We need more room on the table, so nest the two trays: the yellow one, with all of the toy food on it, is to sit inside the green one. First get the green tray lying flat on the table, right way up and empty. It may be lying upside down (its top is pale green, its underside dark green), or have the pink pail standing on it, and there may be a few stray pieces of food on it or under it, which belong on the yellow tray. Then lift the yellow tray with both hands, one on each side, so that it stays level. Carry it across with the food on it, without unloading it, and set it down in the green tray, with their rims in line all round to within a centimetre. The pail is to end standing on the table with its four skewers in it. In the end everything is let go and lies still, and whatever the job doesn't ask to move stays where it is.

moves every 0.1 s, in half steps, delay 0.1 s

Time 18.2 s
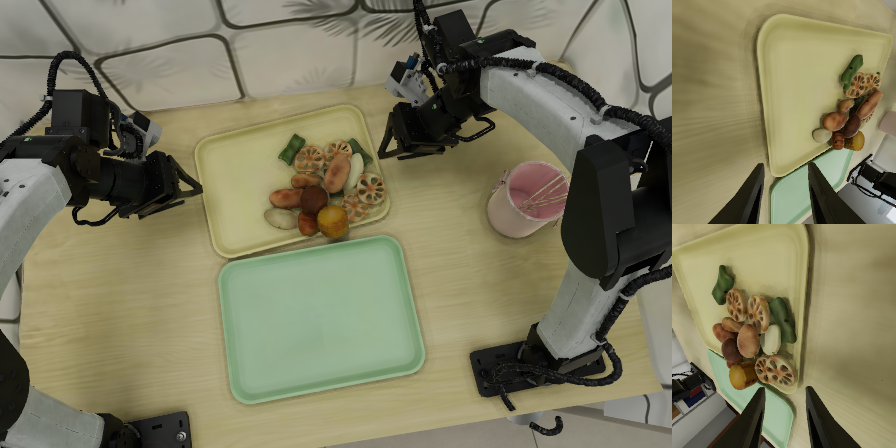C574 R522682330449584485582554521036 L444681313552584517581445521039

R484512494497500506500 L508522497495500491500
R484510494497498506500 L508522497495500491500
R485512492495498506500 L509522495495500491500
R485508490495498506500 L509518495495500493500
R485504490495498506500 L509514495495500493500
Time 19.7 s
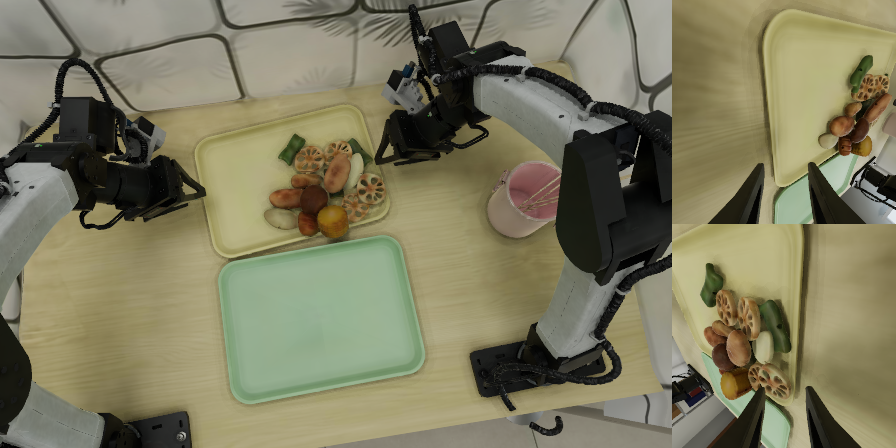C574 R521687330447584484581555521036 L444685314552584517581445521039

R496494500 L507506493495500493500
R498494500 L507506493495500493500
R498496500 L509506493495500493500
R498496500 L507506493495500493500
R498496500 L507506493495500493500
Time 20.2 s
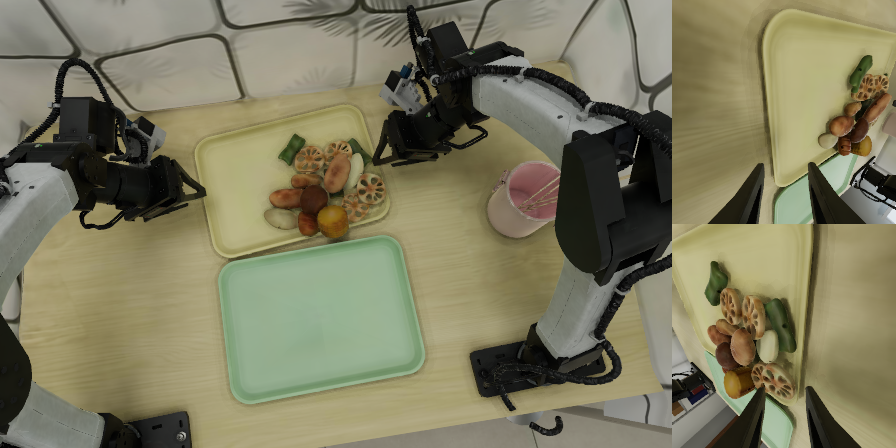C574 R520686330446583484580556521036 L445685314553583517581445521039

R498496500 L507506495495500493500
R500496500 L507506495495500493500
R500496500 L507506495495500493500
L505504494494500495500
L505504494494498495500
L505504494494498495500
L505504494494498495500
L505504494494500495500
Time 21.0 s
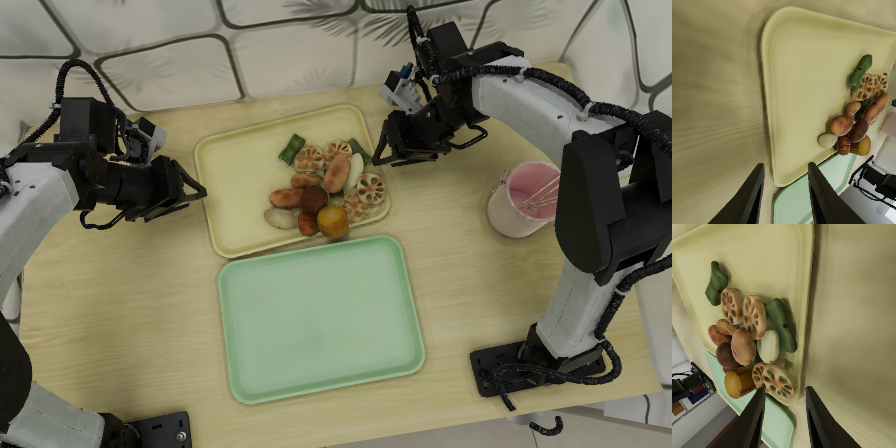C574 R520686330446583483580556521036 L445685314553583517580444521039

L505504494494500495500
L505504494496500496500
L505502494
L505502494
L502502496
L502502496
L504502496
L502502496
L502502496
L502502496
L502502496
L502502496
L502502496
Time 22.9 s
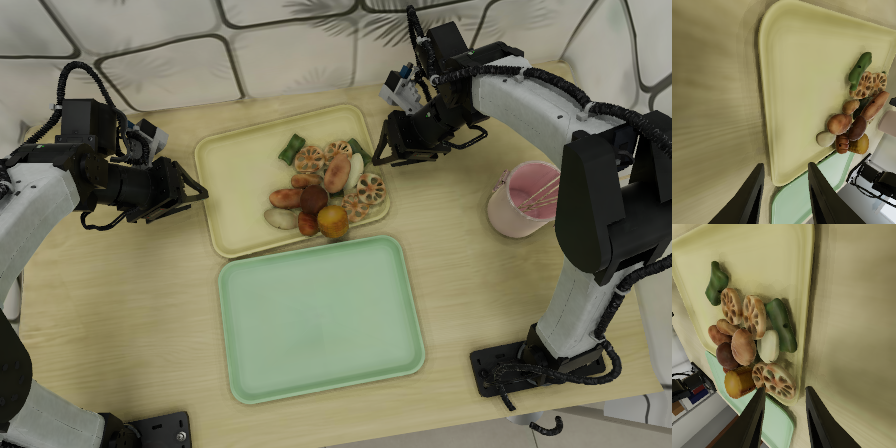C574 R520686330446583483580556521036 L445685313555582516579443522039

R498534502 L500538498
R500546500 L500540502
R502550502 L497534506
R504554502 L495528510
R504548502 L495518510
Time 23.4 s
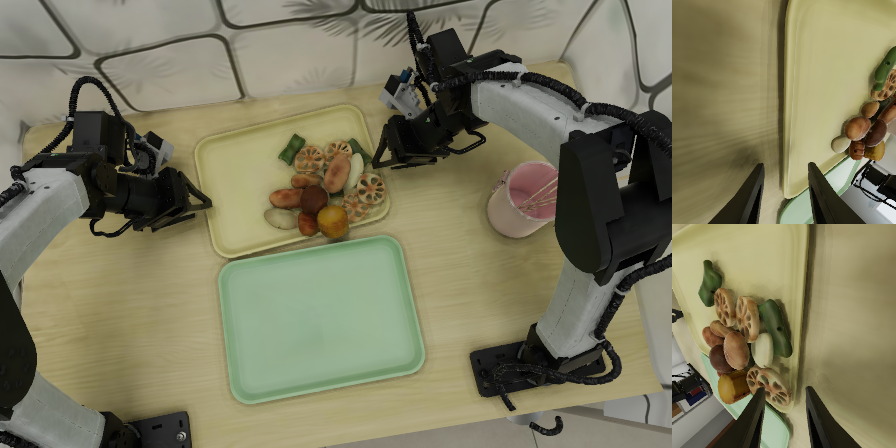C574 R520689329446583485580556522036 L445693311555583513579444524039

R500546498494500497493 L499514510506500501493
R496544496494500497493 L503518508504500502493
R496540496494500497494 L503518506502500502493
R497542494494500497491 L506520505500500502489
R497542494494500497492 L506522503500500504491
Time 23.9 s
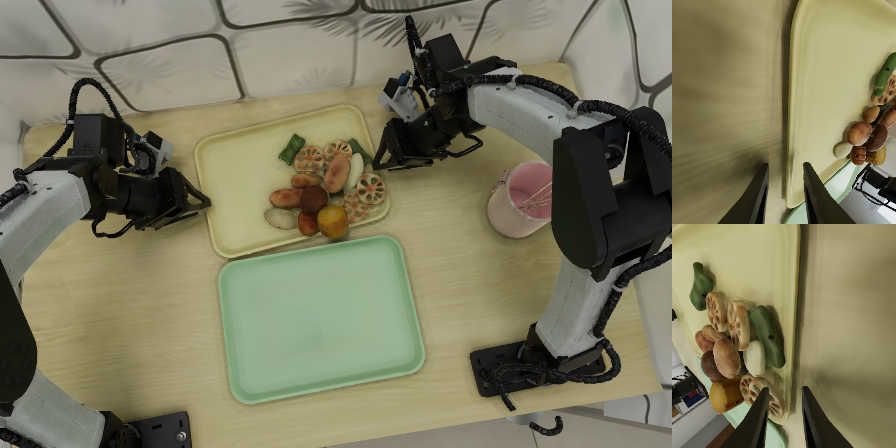C574 R520692330445582486579557523027 L445694313556581516578442523028

R493542491492500497490 L508524501500500504490
R489542491492500497493 L510524499498500504494
R489540489492500497495 L510522499498500504495
R491536489492500497500 L510522497497502506500
R497534490492500497494 L511522495497502506494
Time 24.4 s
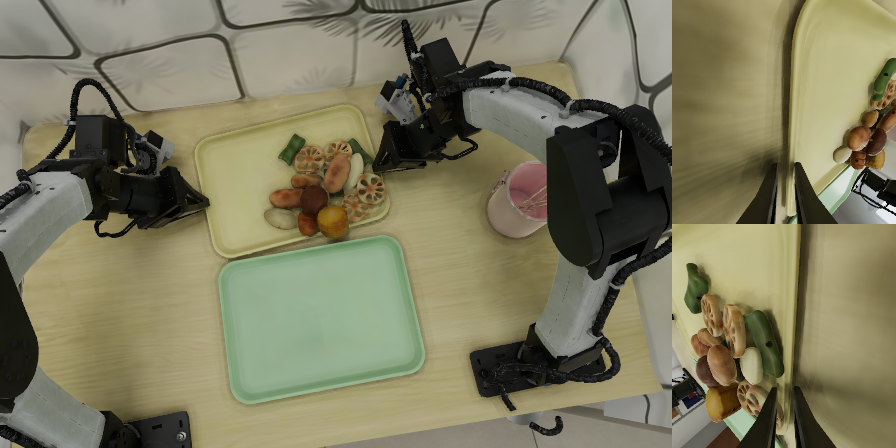C574 R519694330445582486579557523014 L446695314557580517577441523015

R499532492492500497495 L509520495497502506491
R499530492492500497493 L507520493495502508492
R499530492492500497494 L503518492495502508495
R497528492492498497495 L503518492495502508495
R497528492494498497495 L503518492495502508495
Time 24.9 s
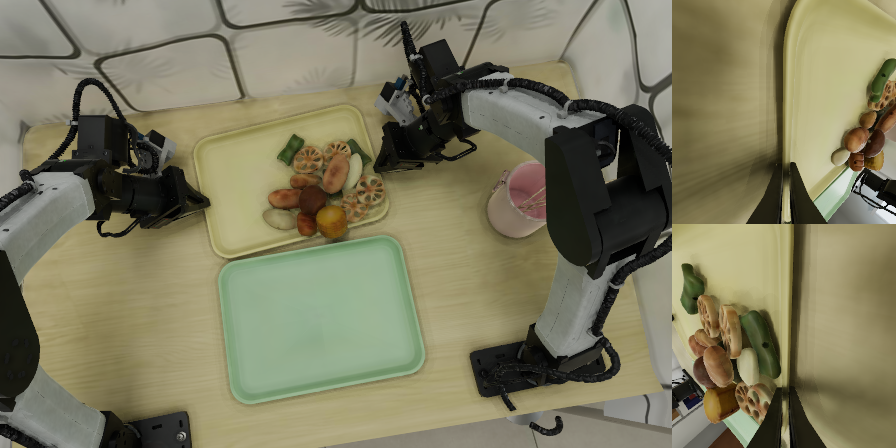C574 R519695330445583486580556521006 L446695315557580518577440523007

R497528492494498497495 L503518492495502508495
R497528492494498497495 L503518492495502508495
R497528492494498497495 L503518492495502508495
R497528492494498497495 L503518492495502508495
R499528492494498497495 L505516492495502506495
R499526492494498497495 L505516492495502506495
R499526492494498497495 L505516492495502506495
R499526492494498497495 L505516492495502506495
R499526492494498497495 L505516492495502506495
R499526492494498497495 L505516492495500506495
R499526492494498497495 L505516492495502506495
R499526492494498497495 L505516492495502506495
R499526492494498497495 L505516492495502506495
R497526492494498497495 L505516492495502506495
R499526492494498497514 L505516492495502506495
R499526492494498497508 L505516492495502506495
R499526492494498497505 L505516492495500506495
R500500500500500500500 L501516490493500505495
R500500500 L497516490493500507495
L497516490493500507495
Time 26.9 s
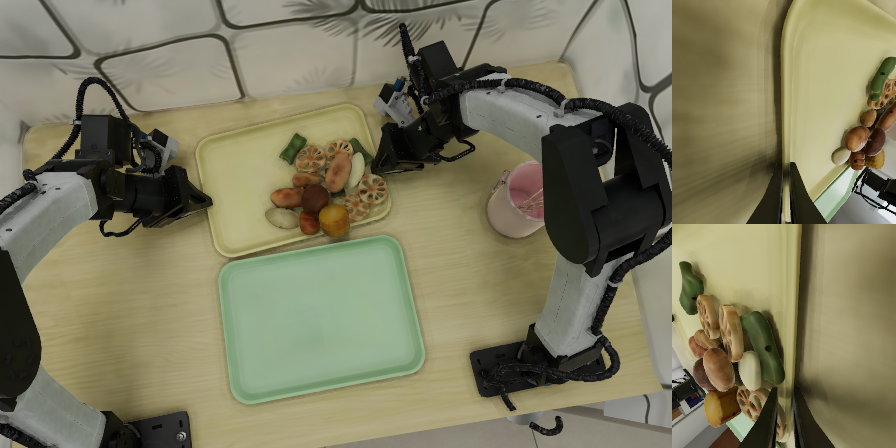C574 R518696330445582485579557521013 L447695315558580518577440521006

L497516490493500507495
L497516490493500507495
L497516492493500505495
L497516492493500507495
L497516492493500507495
L497516492493500505495
R502506498 L497516492493500505495
R504512496 L497516492493500507495
R504512496 L497516492493500507495
R504512496500500500495 L497516492493500505495
R504512496500500498495 L497516492493500505495
R502510496500500498493 L497516492493500507495
R501510494500498498494 L497516492493500507495
R500508496500498498495 L497516492493500505495
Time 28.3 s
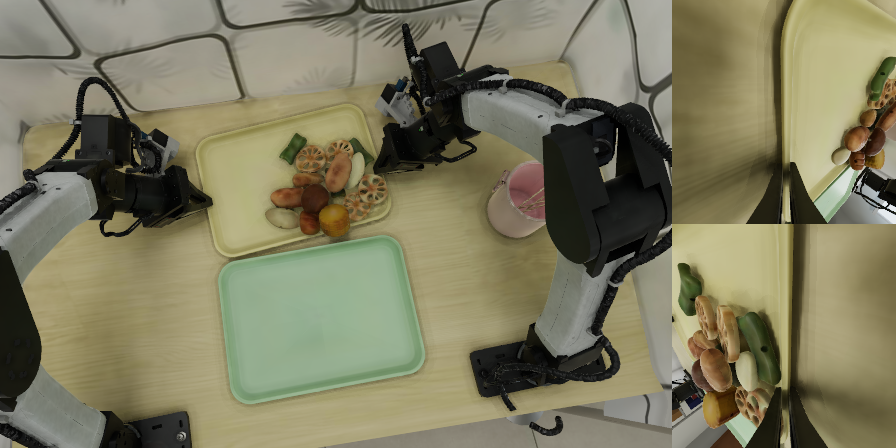C574 R519696330444582486579557521007 L447695315558580518577440521006

R500508496500498498495 L497516492493500505495
R500508496 L497516492493500505495
R500508496 L497516492493500507495
R500508496 L497516492493500507495
R500508496 L497516492493500505495
R500508496 L497516492493500505495
R500508496 L497516492493500507495
R500508496 L497516492493500507495
R500508496 L497516492493500505495
R500508496 L497516492493500505495
R500508496 L497516492493500507495
R500508496 L497516492493500507495
R500508496 L497516492493500505495
R500508496 L497516492493500505495
R500508496 L497516492493500507495
R500480498 L498486496498500504495
R500452502500500500494 L500454502502500500495
R500420502 L500426502
R500390504504500500494 L500398500
R504378482 L502384482
R506374462510502503494 L506376464510502501495
R510396437510502503494 L510398441510502501495
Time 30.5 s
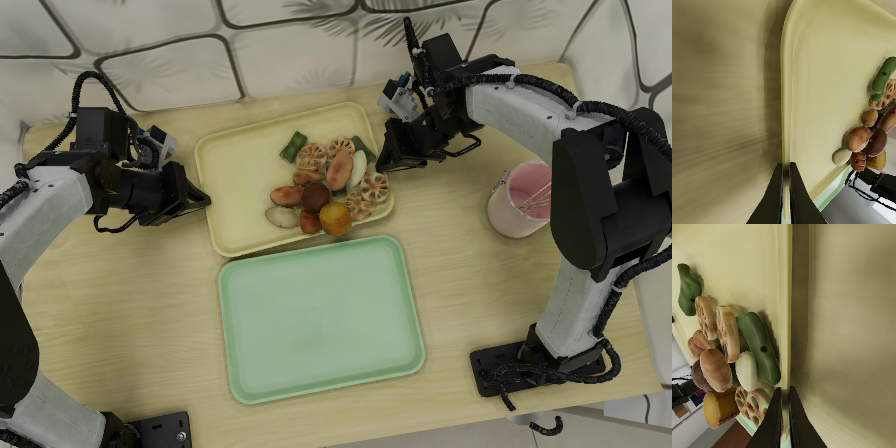C574 R519689328445582484580557519007 L448689314558580516577440522007

R514430417506504503494 L512430421506504503495
R512458423 L509462427
R509470429 L509470431
R509470433508502505494 L509468435506502501495
R508468442510502505494 L506464444510502501495
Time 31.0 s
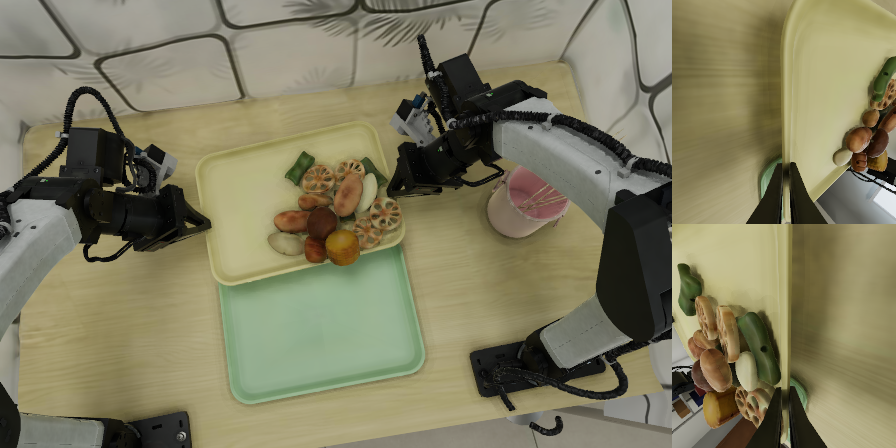C574 R523682313446583484581556516007 L451683300558580513577440522007

R508464444514502505494 L507462446514502501495
R508468442514502505494 L507464446514502501495
R507472450514502505494 L507468450512502501495
R507472448514502505494 L507468450514502501495
R507474446514502505494 L507470446514502501495
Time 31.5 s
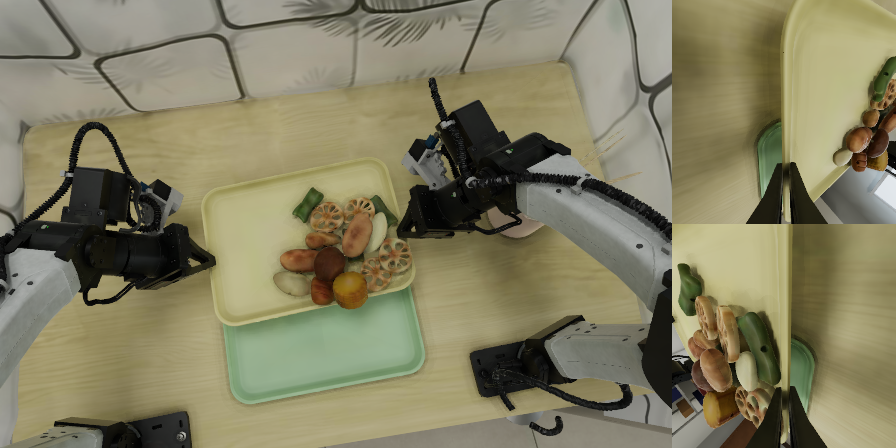C574 R526681297446583485582556513007 L454682286559580511578440520007

R505476452514500505494 L505472450512500501495
R507476448514502505494 L507472448512500501495
R508476444514502503494 L510474445512502501495
R507480448512502503494 L507476448512500501495
R509480447512502503494 L509476447512500501495
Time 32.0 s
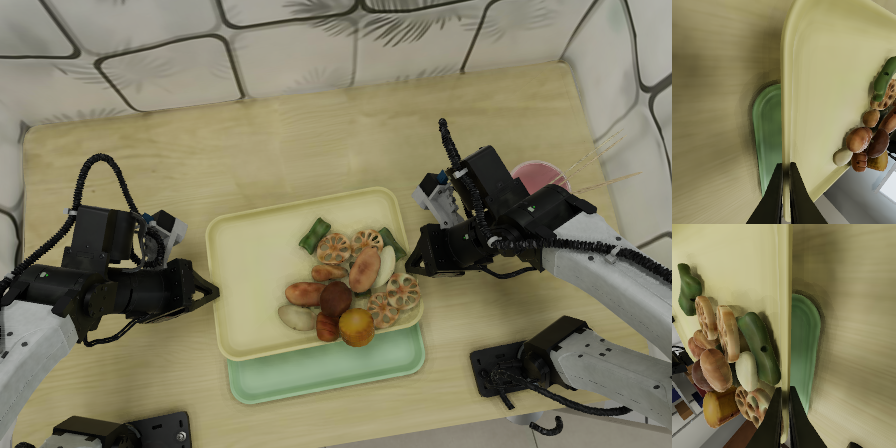C574 R529680283445583488582556512007 L457681273559580511578440517007

R510482441510502503494 L510478443510500501495
R509484447508502503494 L509480449508500499495
R508496457506502503494 L506492456506500499494
R505506468506502503494 L503504466
R502506480506500503494 L502504476
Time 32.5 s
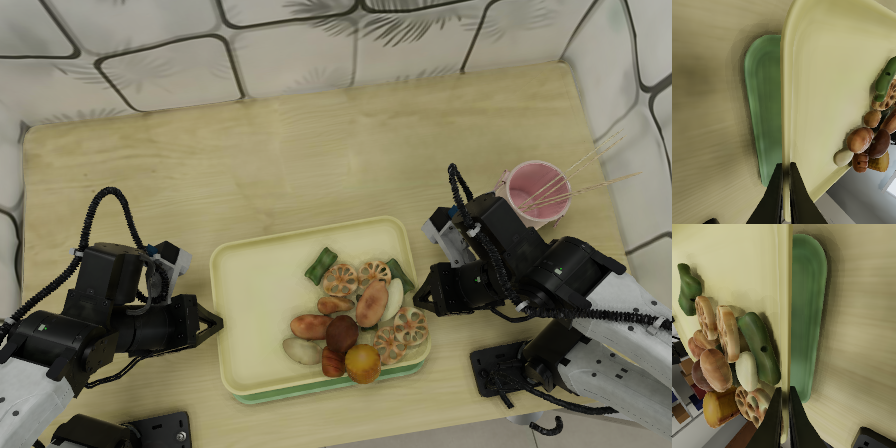C574 R531681271445583490582556512007 L459681262558581510579441515007

R500508496510500503494 L501506492508500499494
R497510510514500503494 L497506506512498499494
R497514514514500503494 L497510508512500499494
R496506516514500503494 L499502512514500497494
R496504518516500504494 L499500514514500497494
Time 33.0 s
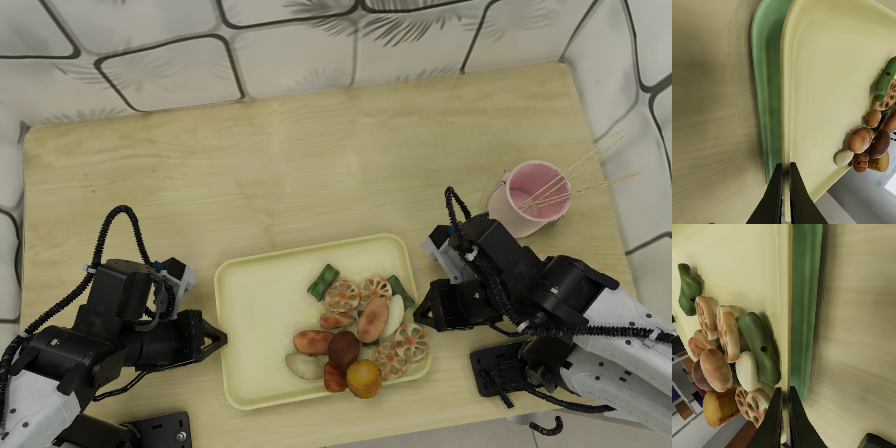C574 R532686267445582487582557510007 L460686258558581508579441517007

R498504518514500503494 L499500514512500497494
R498506518514500503494 L499502514512500497494
R498506518514500501494 L499502514512500497494
R498506518514500501494 L499502514512498499494
R498504518512500501494 L499498514510498499494
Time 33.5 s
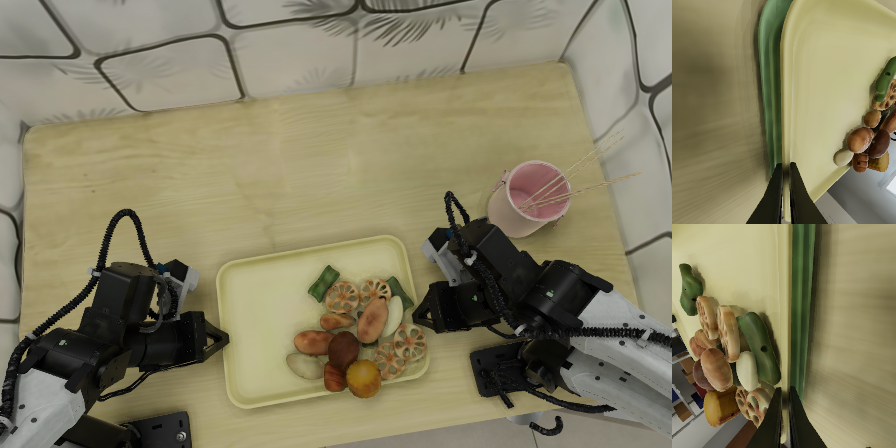C574 R532689267444582488581557511007 L460689258558581509579441516007

R496500518512500501494 L499494512510498499494
R496496518512500501494 L499490512510498499494
R496492520512500501494 L499488512510498499494
R496492518512500501494 L499486514510500499494
R496492518512500501494 L499486514510500499494
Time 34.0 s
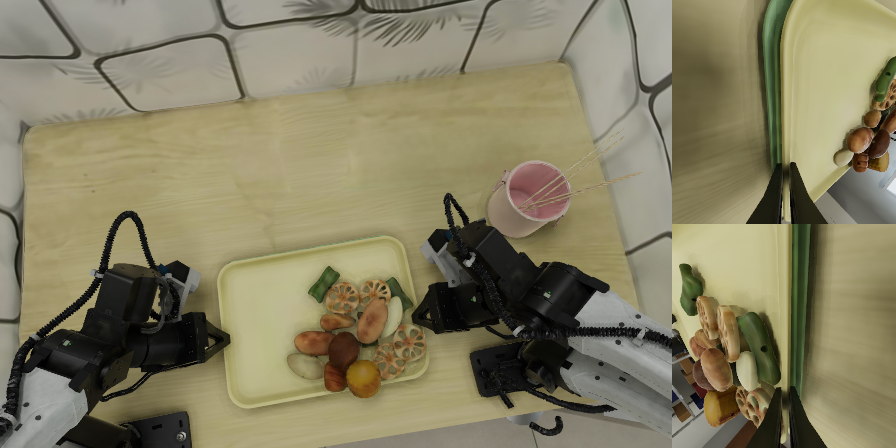C574 R532690267444582489581557511007 L460691258558581509579441516007

R496490520512500501494 L499486514510500499494
R496490518512500501494 L499484514510498499494
R496490518512500501494 L499484514510498499494
R496490518512500501494 L499484512510498499494
R496490518512500501494 L499484514510498497494
R496490518512500501494 L499484514510498497494
R496490518512500503494 L499484512510498499494
R496490516512498503494 L499484512510498497494
R494490521512498503494 L496482516510498497494
R493492527510496503494 L496480520510496497494
R493492525510496503494 L496480520510498499494
R492488523512496503494 L496480516510498499494
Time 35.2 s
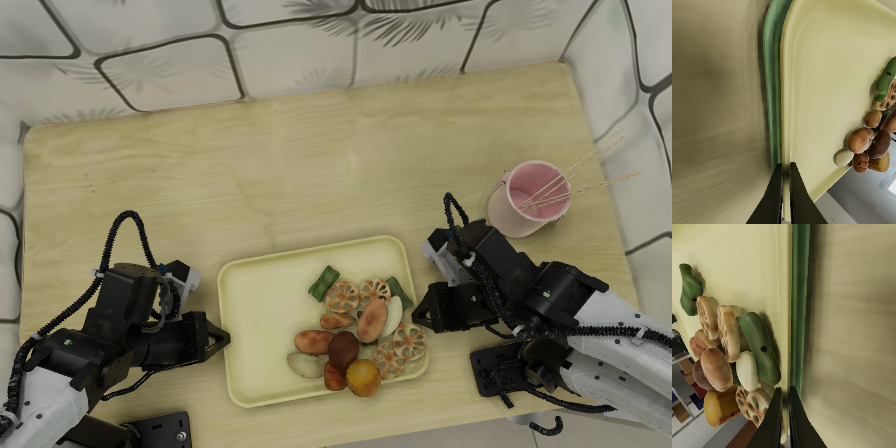C574 R532690267444582489581557511007 L459691259558581510579441516007

R492486519510496503494 L497480514510498499494
R494486518510498503494 L497478514510498497494
R494486518510498503494 L496478516510498497494
R494486518510498503494 L497478514510498497494
R494486518510498503494 L499478514510500497494
R494486516510498503494 L499478514510500497494
R494486516510498503494 L499478514510500497494
R494486516508498503494 L499478514510500497494
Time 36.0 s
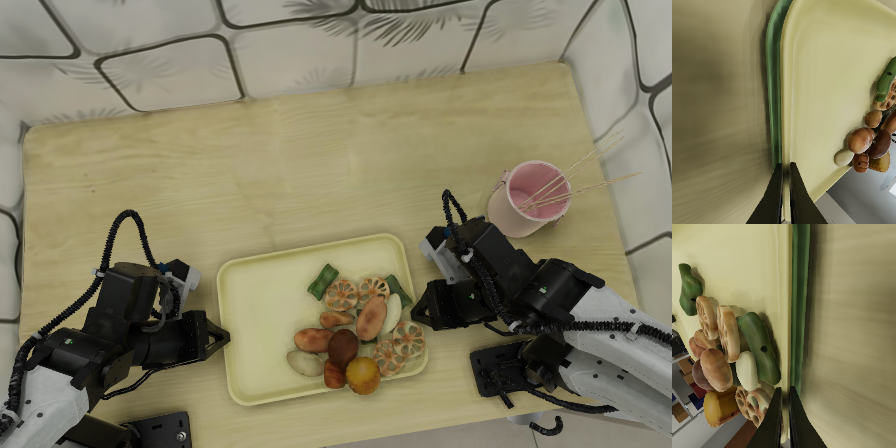C574 R532691268444582489581557512007 L459691259557581510580442516007

R495486514508498503494 L497478512510500497494
R495488514508498503494 L499478512510500497494
R495488512506498503494 L499480512508500497494
R495488510506498503494 L499480510508500497494
R495490510506498503494 L499480510508500497494
R495490510506498503494 L499480510508500497494
R495488510506498503494 L499480510508500497494
R495490510506498503494 L499480510508500497494
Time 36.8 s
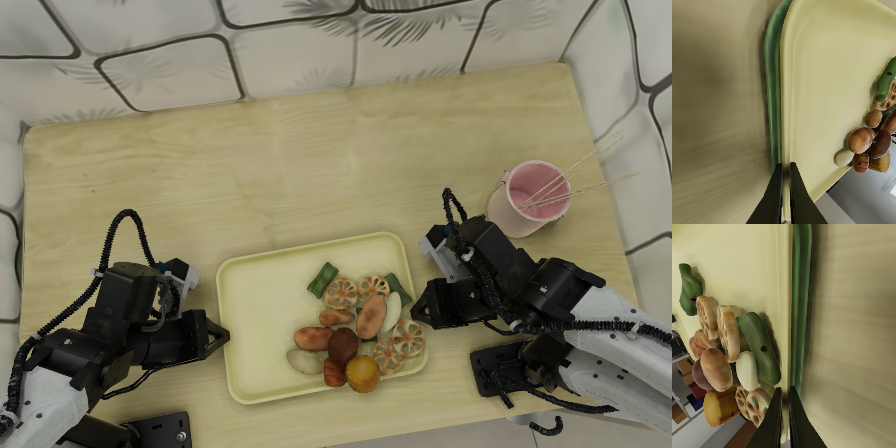C574 R531690269444582490581557513007 L459691260557581511580442515007

R495490508 L499482508506500497494
R497492506 L501484508
R498494504 L503488506
R500494502 L503488506
R500494502 L503488506
R500494502 L503488506
R500494502 L503488506
R500494502 L503488506
R500496502 L504490504
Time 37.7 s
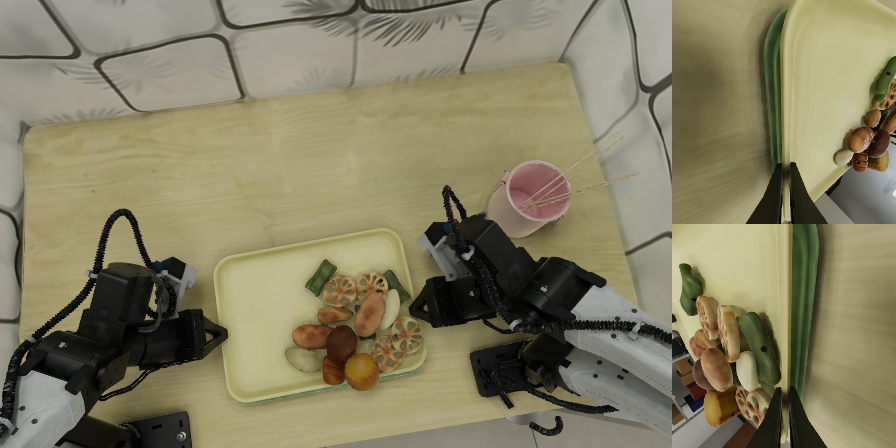C574 R531690270443582491581557515007 L459690260557581513580441514007

L504492502
L504492502
L504494502
L506494501
L506494501
L506494501
L504494500
L504494500
L504496500
L506496501
L506496499
R503504492 L506498497
R505508488 L509502493
R506512484 L509506489
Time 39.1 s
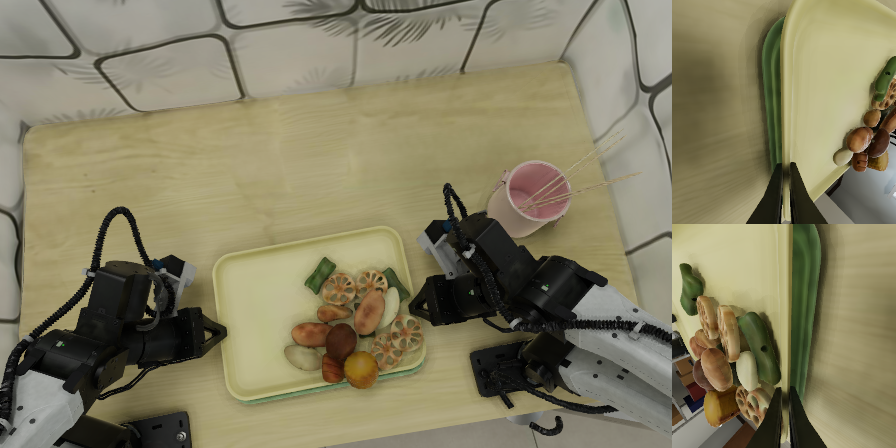C574 R531689270443582492580558515007 L458689261557581514580441514007

R508514483 L507508489
R508516485 L505510486
R506518484494502497494 L505512486
R506520484494502497494 L505514486
R506520484494502497494 L505514486
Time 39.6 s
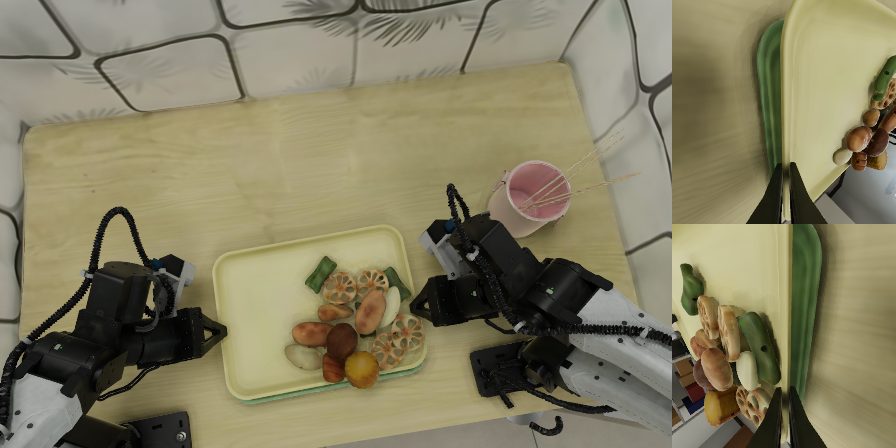C574 R531688270442581494580558516007 L459688261558580515579440513007

R506518484494502497494 L505514486
R506518484494502497494 L505514486
R506518484494502497494 L505514486
R506518484494502497494 L503512488
R503516486 L503510492
R501514492 L500506496
R501512494 L500504498
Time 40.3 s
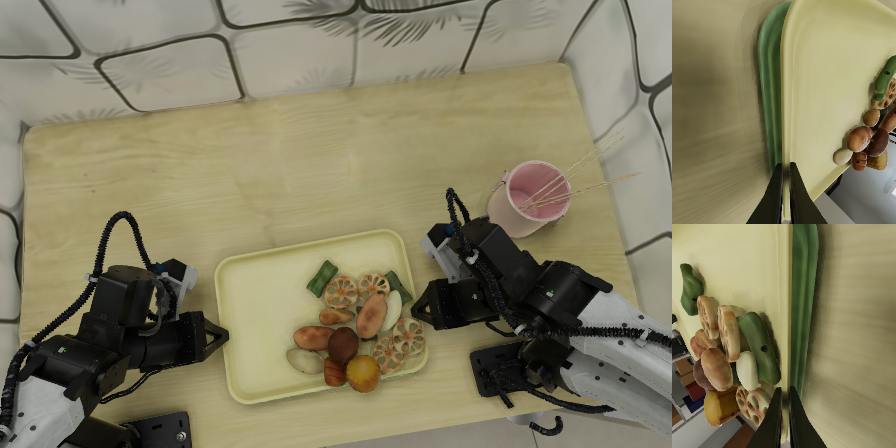C574 R531689269443582492580557515007 L459690260558580514579440514007

R501512494
R500512496
R500510496
R500510496
R500510496
R500510496
R500510496
R500508498
R500506500
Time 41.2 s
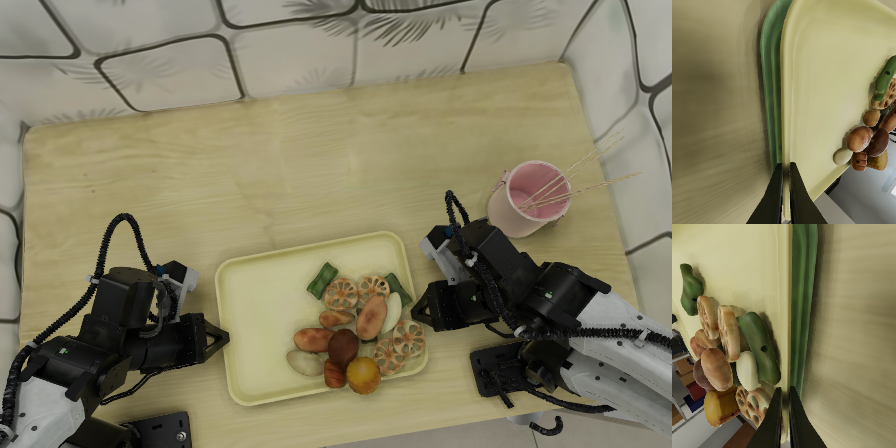C574 R531690268443582492581557515007 L459690259558580513579440514007

R502504500 L500498504
R502504500 L500498504
R502504500 L500496504
R502504500 L500496504
L502498504
R502504500 L500498504
L500496504
L500496504
L502496504
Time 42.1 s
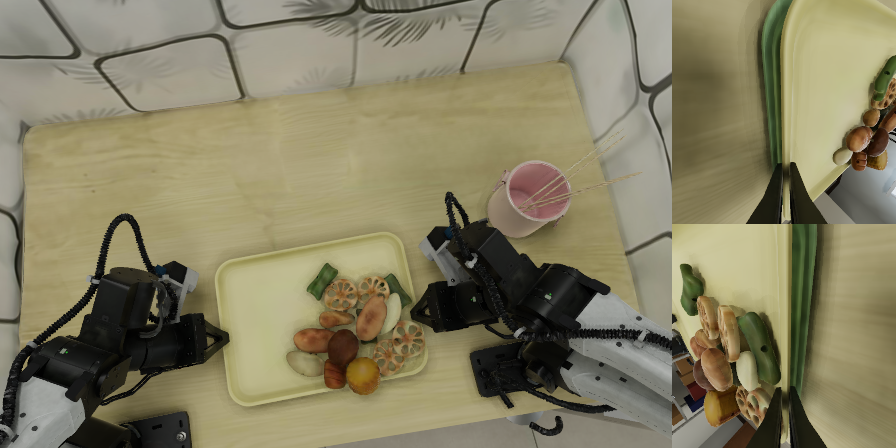C574 R531690268443582492580558515007 L459691259558580513579441514007

R502502500500502498527 L502496504502500500528
R502502500500502498527 L502496504502500500528
R500500500498500500519 L502496504502500500520
L500496504
R498496498 L499496506
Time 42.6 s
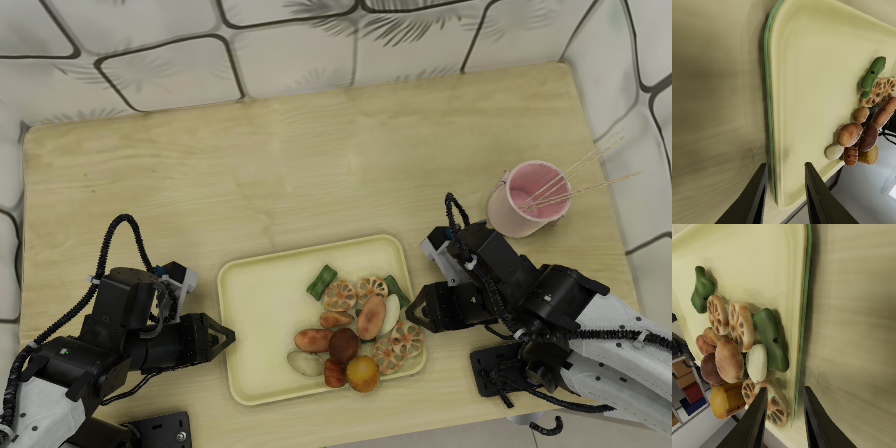C574 R532691269444583493581556516032 L459691259558580513579441516033

R498498498 L500496504
R504480498496500496500 L494478503503504506500
R510462499499500490500 L488460503501504512500
R514440501500500484500 L482440502500504518500
R516422506502500482500 L479426504502504522500
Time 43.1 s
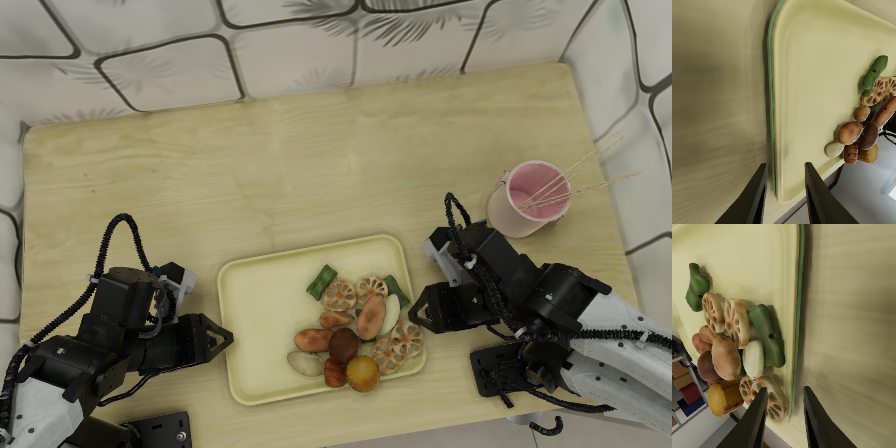C574 R533689269447584493583554515032 L459688259556582512580442517033

R526408503503500474500 L468414495499506530500
R542400498499500466500 L457404486494504538500
R549430495497500470500 L452430481493504531500
R553466493494502475500 L450466475493506525500
R554502485490502481500 L451500469490506519500
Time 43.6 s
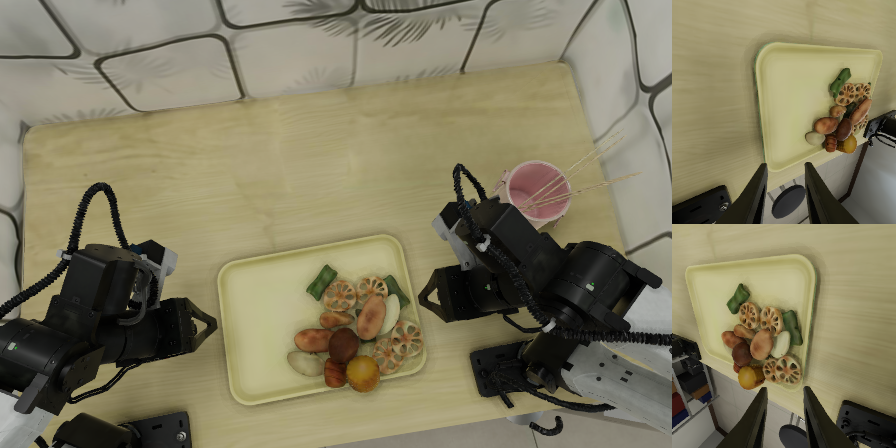C574 R535671272455589500587544520032 L456671261546588514586452516033

R545502490489502487500 L456500477495506514500
R533498495493500493500 L463496486499506508500
R527494495494500495500 L469492491501506506500
R523492494494498497500 L473492491501508506500
R521492494494500499500 L477492492502508504500
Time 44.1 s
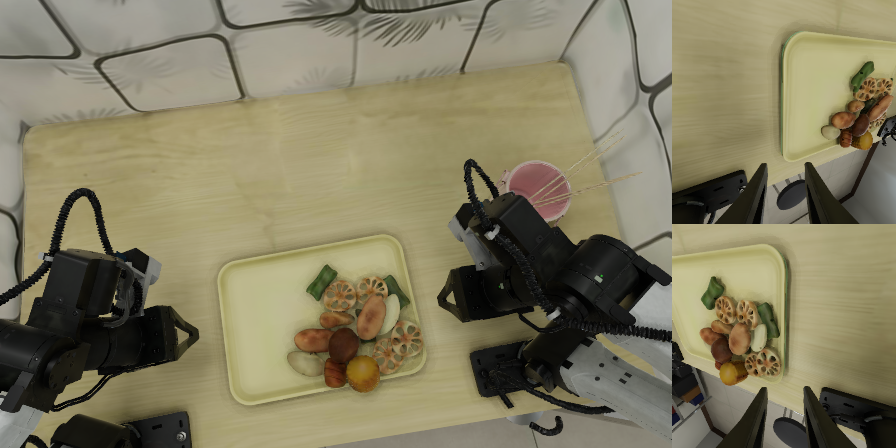C574 R542673272462593498591538518032 L449672258541591510589458519033

R515492493494500501500 L483492492502508504500
R507490491494500501500 L488490495502508502500
R503492490494500501500 L492490495502508502500
R503492490494500501500 L492490495502506502500
R503492490494500501500 L492490497
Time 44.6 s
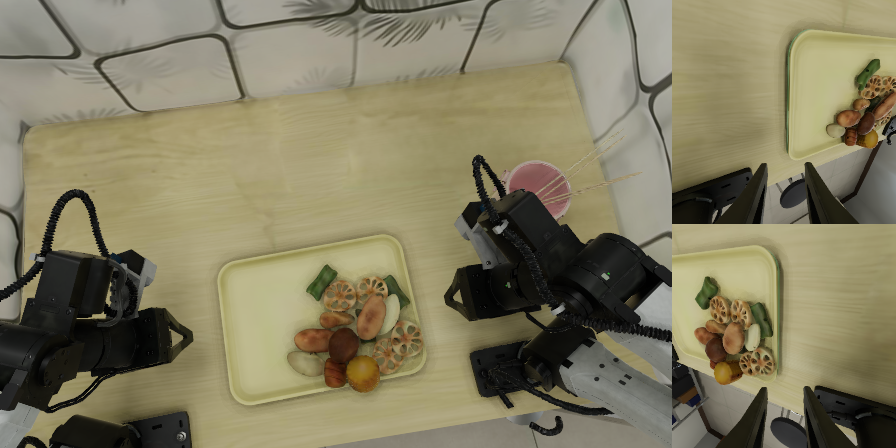C574 R544673272463593499591536519032 L448673258540591510589459518033

R503492490492502501500 L494490497
R501492490492502501500 L494490497
R501492490492502501500 L494490497
R501492492494502501500 L494490497
R501492492494502501500 L494490497
R501492492494502501500 L494490499
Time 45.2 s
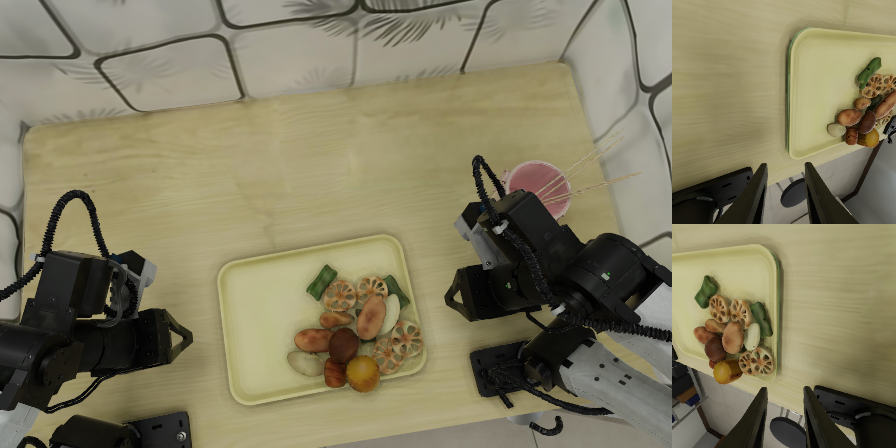C574 R544673272463593499591536520032 L447673257540591509590459517033

R501492492492502501500 L496490502
R501492492492502501500 L498492502
R501492492494502501500 L498494502
R499490494494502503500 L498494504
R499490494494502503500 L498494504
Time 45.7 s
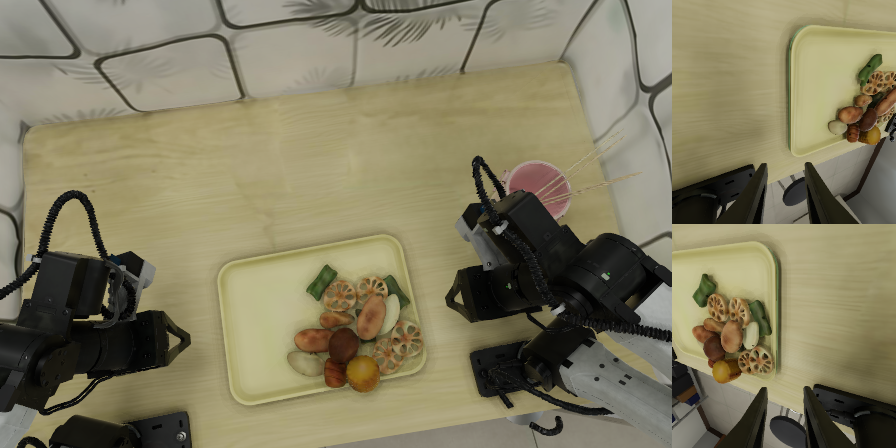C574 R544673272464593498591536519032 L447672257540591509590459516033

R498490496494502503500 L500494504
R498490496496502504500 L500494504
R498490496496502504500 L500494504
R496490496496502504500 L500494504
R497490494496502504500 L500494504
R496490496496502504500 L500494504
R496490496496502504500 L500496504
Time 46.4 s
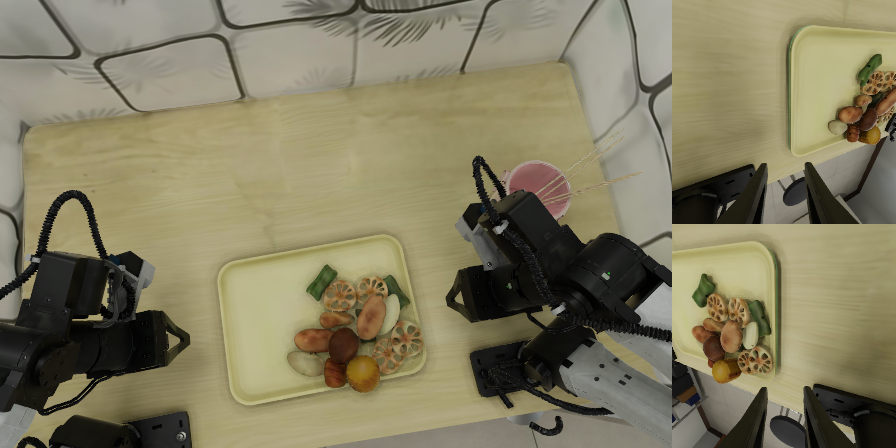C574 R544673272464593498591536519032 L447672257540591509590459516033

R496490496494502503500
R496490496494502503500
R496490496496502504500
R496490496496502504500
R496490496494502503500
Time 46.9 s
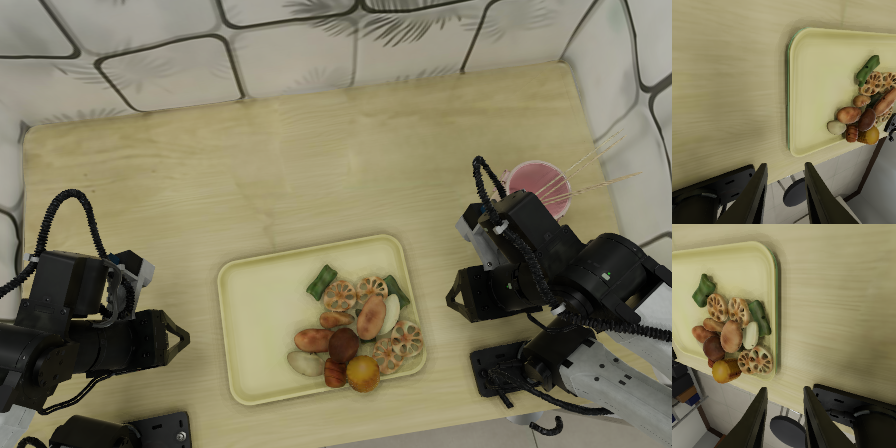C574 R544673272464593498591536519032 L447672257540591509590459515033

R496490496494502503500
R497490494494502503500
R496490496496502504500
R496490496496502504500
R496490496494502503500
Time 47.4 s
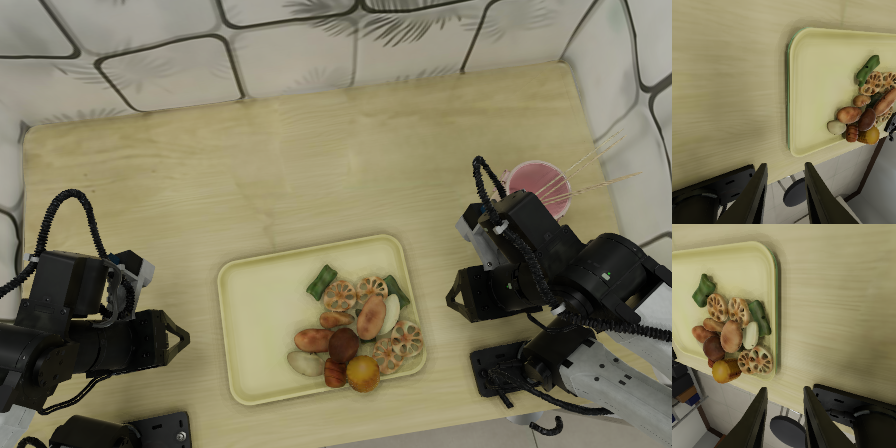C574 R544673272464593498591536519032 L447672257540591509590459515033

R496490496494502503500
R496490496496502504500
R496490496496502504500
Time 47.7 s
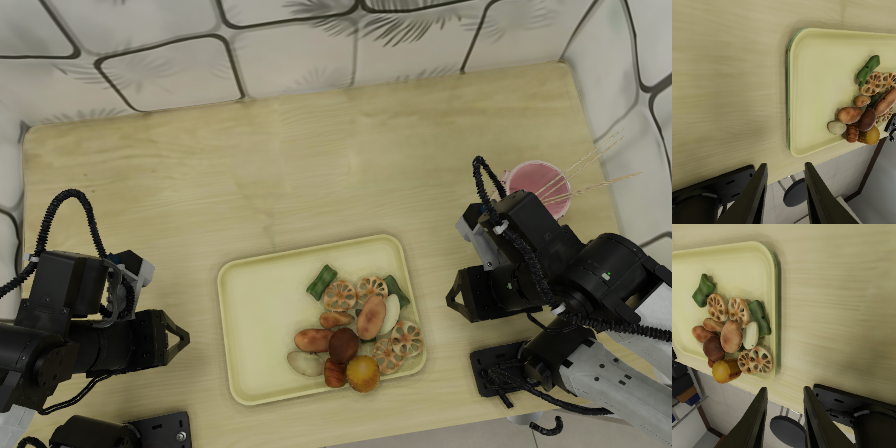C574 R544673272464593498591536519032 L447672257540591509590459515033

done
